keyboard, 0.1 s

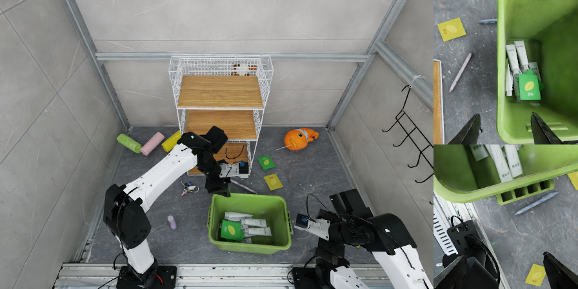R 310 709 217, -24 95 22, 36 -12 92, 86. L 35 670 371, 49 86 -12, -8 -9 -99, 55. Camera 883, 0 76 65, 100 0 0

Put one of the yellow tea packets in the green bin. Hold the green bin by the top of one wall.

R> d8 f3 w3 e1 l1 L> x1
